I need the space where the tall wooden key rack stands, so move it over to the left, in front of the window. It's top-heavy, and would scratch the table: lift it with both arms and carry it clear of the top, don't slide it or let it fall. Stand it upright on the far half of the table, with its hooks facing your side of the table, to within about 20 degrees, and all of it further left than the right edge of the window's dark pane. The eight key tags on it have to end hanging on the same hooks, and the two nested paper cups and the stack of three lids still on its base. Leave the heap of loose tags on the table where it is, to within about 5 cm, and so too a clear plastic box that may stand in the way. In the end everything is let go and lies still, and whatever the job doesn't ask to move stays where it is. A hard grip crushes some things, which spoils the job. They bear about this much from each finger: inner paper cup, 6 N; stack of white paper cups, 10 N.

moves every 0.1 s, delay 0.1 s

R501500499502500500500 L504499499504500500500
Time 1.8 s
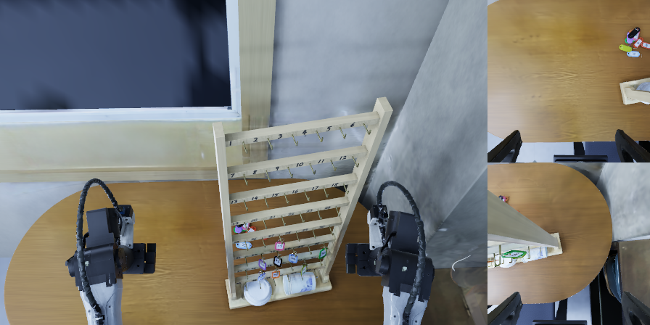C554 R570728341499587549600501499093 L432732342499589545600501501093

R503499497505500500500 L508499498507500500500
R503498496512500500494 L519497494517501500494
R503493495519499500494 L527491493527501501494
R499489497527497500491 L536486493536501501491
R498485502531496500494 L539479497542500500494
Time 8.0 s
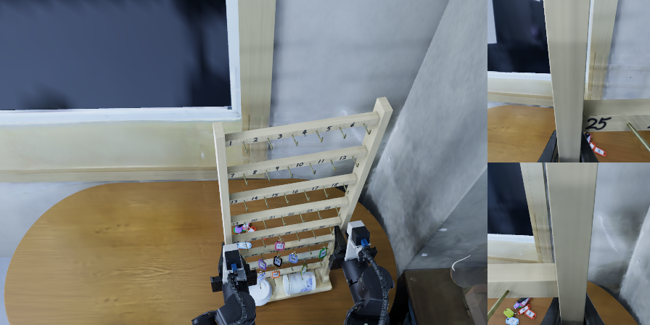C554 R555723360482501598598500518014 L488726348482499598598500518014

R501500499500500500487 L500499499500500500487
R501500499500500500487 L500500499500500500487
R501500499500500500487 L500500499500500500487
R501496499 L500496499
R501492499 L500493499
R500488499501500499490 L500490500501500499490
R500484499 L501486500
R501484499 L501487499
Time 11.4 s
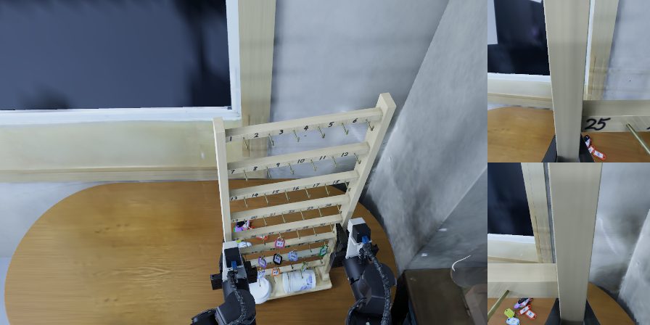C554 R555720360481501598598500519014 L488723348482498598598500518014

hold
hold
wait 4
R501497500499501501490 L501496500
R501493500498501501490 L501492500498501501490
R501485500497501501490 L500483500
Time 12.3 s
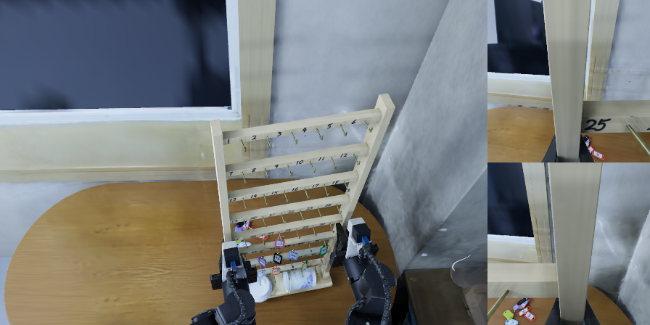C554 R555719360481500598598499519014 L488722348482498598598499518014

R501480500496501501490 L500477500
R499480501496501501490 L499476501497501501490
R498483502495501502490 L498478502497501502490
R493491504494501502490 L493485504496501502490
R489497506493501502490 L489490506497501503490
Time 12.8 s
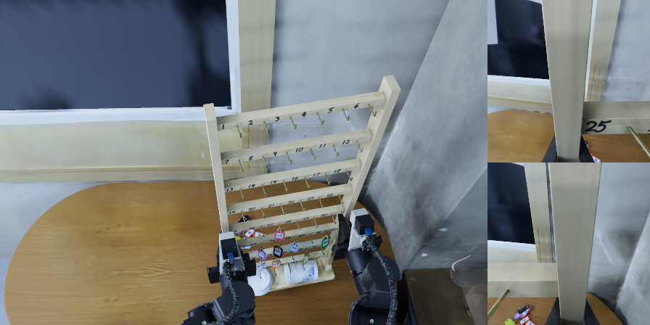C554 R553706360481498598598498519014 L486710348481499598598498519014

R483503508493502502490 L483496510497502503490
R480505509493503502490 L479499512497503503490
R474508511493504502490 L474502516497503503490
R471510512494504502490 L470504518498504503490
R465512514494504502490 L464507521498504502490
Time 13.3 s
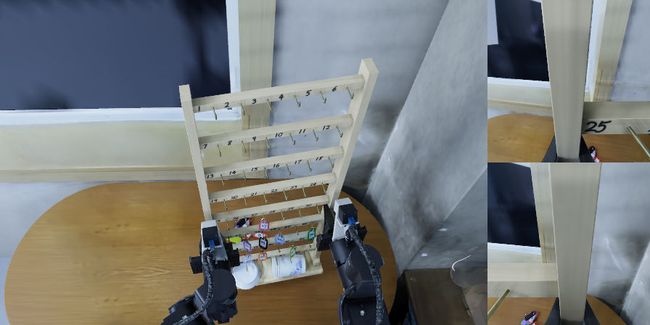C554 R542704364482499598598499518014 L476707353483500598598499517014

R461512517495505501490 L461509523498505502490
R456511519495505501490 L456509525499505501490
R455509519496505500490 L454507527500505501490
R454508518497506500490 L454507528500506501490
R455507518497506500490 L455506529500507501490
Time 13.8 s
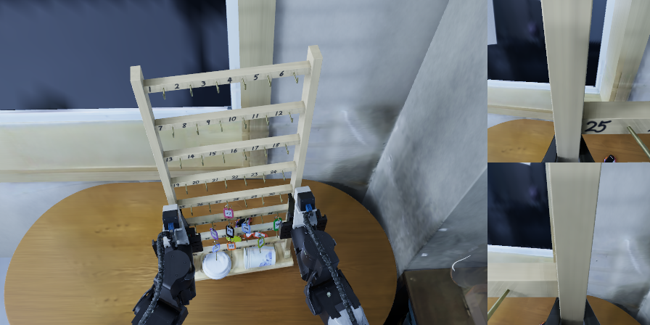C554 R522705371485500599599499515014 L455708362485501599599500515014

R454507518497506500490 L455505529500507501490
R455506519497507500490 L456505531501507500490
R457505519498507500490 L457503534501508500490
R457502519498508500490 L457499534502509501490
R456499518499508501490 L457494533503509501490
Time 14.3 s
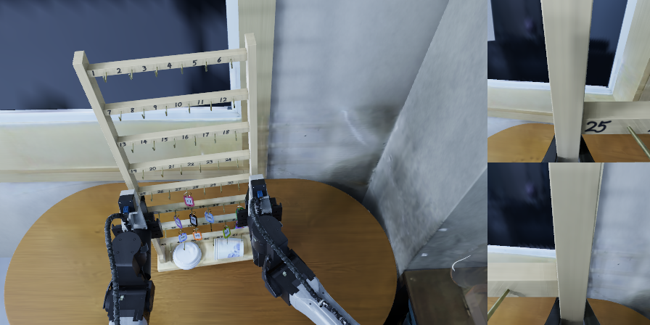C554 R499707380488502599599498512014 L432711373487504599599498513014

R454498517499507501490 L456493531503508501490
R455500517499507501490 L456493531503508502490
R455502517499507501490 L456496531502508501490
R458505516498507500490 L459499529502507501490
R461508514497507500490 L462502527501507501490
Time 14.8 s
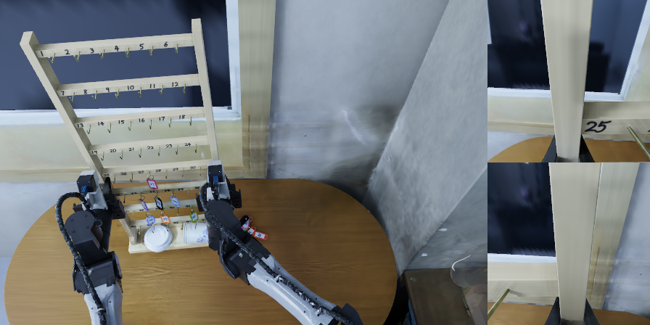C554 R477704388491498600600499508014 L410708384491501600600499509014

R468511512496506499490 L468506524500507500490
R473513510496506499490 L472508521500506500490
R480519508495505499490 L480514518499505500490
R484524507495505499490 L483519515499505500490
R490530505495505499490 L490525512499504500490
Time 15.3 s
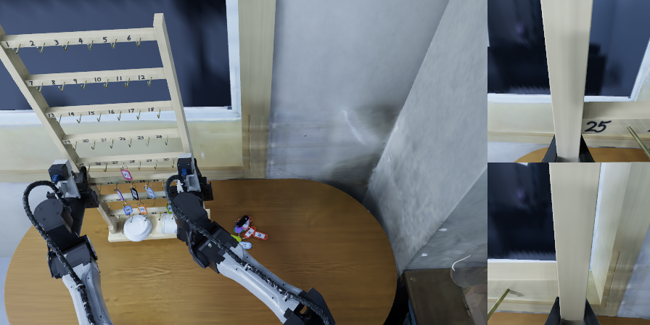C554 R464706393494498600600499506014 L397709390494500600600499506014

R494534504495504499490 L494529510499504500490
R498536503496503500490 L498530507500503500490
R500539502496503500490 L500533505
R501541502496503500490 L501534505
R502539502496503500490 L502532505
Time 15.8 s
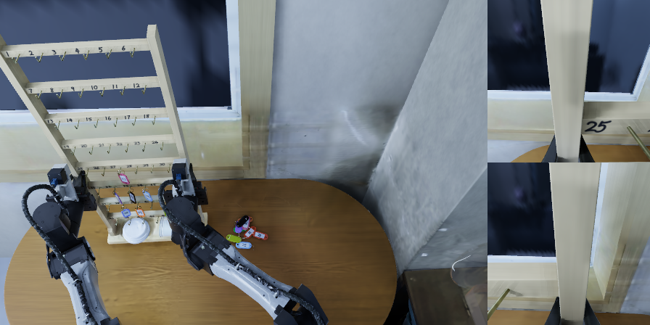C554 R462713394495498600600498505014 L394717392495501600600498505014

R503535501496503500490 L502527505
R503532501496503500490 L502524504
R503529501496503500490 L502521504
R503527501495502500490 L502520504
R503526501495502500490 L502519504
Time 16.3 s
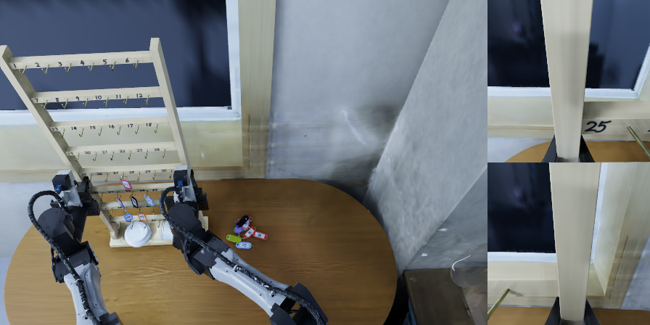C554 R462718394496498600600498504014 L394722392495500600600498505014

R503526501495502500490 L502519504
R503524501495502500490 L502517503
R503522501495502500490 L502515503
R503521501495502500490 L502514504
R503521501495502500490 L502514504
